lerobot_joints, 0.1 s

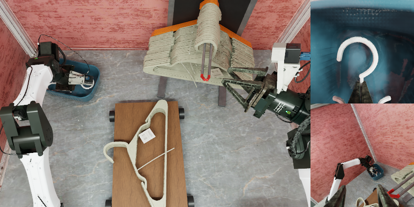R joints -1 63 74 -7 -61 28, 295 -162 471, 51 86 2, 79 -45 -41, 50. L joints 7 140 121 -53 14 102, 548 331 43, 33 -20 -92, -93 9 -35, 5. Camera 10 7 913, 45 -1 -89, -1 -100 1
{"right_j1.pos": -1.3, "right_j2.pos": 63.5, "right_j3.pos": 74.4, "right_j4.pos": -6.6, "right_j5.pos": -60.6, "right_j6.pos": 27.6, "right_grip.pos": 55, "left_j1.pos": 7.5, "left_j2.pos": 139.8, "left_j3.pos": 120.8, "left_j4.pos": -52.6, "left_j5.pos": 14.1, "left_j6.pos": 102.2, "left_grip.pos": 5}

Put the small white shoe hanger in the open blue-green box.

{"right_j1.pos": -1.3, "right_j2.pos": 63.5, "right_j3.pos": 74.0, "right_j4.pos": -7.3, "right_j5.pos": -60.6, "right_j6.pos": 27.5, "right_grip.pos": 54, "left_j1.pos": 7.0, "left_j2.pos": 140.5, "left_j3.pos": 119.0, "left_j4.pos": -47.4, "left_j5.pos": 12.1, "left_j6.pos": 103.4, "left_grip.pos": 0}
